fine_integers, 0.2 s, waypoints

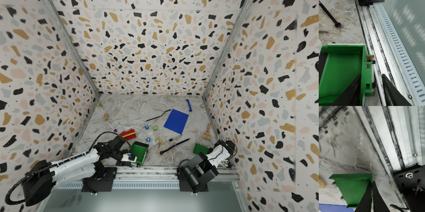R 81 -428 45, 6 -4 -100, -89 46 -7, 3. L 56 103 48, -21 -66 -73, -97 25 5, 45. Camera -133 -52 872, 64 -3 -76, 0 -100 4
8103,-42845,4547,-16183,26513,-1020,328,5639,10340,4846,15214,-19313,5534,4524

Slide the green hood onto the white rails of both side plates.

8413,-42924,4737,-16143,26426,-1067,0,6406,9563,5690,14953,-19354,6211,4604
